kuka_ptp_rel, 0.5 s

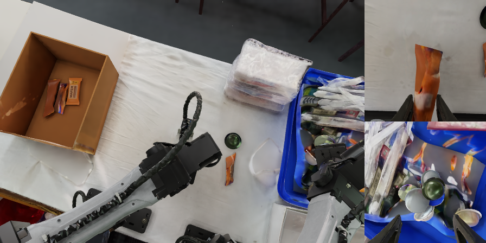R joints -28 85 57 -27 11 31, 318 -361 134, 40 -43 -81, -85 -50 -16, 69. L joints -39 74 53 -62 -6 -41, 186 26 115, 16 1 -99, 5 -100 0, 31. Camera 150 3 775, 21 7 -97, 33 -95 0

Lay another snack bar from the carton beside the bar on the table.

R: PTP_REL {A1 0.12, A2 0.32, A3 0.28, A4 -0.12, A5 0.22, A6 0.50}
R: GRIP(68.0)
L: PTP_REL {A1 -10.36, A2 14.45, A3 3.08, A4 9.04, A5 -1.85, A6 -11.18}
L: GRIP(26.7)
